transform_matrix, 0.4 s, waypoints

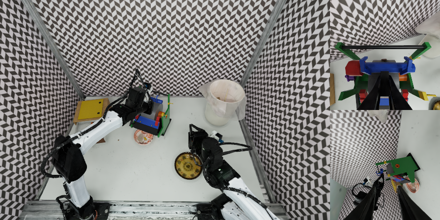R 296 -177 250, 93 29 -23, -25 4 -97, 45. L 475 28 240, 76 -30 -57, -37 -93 0, 16. Camera -103 -68 887, 63 2 -78, 1 -100 -1
right matrix: 0.274 -0.253 0.928 0.296 -0.956 0.039 0.292 -0.177 -0.110 -0.967 -0.232 0.250; gripper: 0.045
left matrix: 0.529 -0.372 0.763 0.475 -0.215 -0.928 -0.304 0.028 0.821 -0.003 -0.571 0.240; gripper: 0.016

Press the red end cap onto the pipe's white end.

right matrix: 0.274 -0.253 0.928 0.296 -0.955 0.039 0.292 -0.177 -0.110 -0.967 -0.231 0.250
left matrix: 0.533 -0.377 0.758 0.485 -0.213 -0.926 -0.311 0.024 0.819 0.005 -0.574 0.241; gripper: 0.000
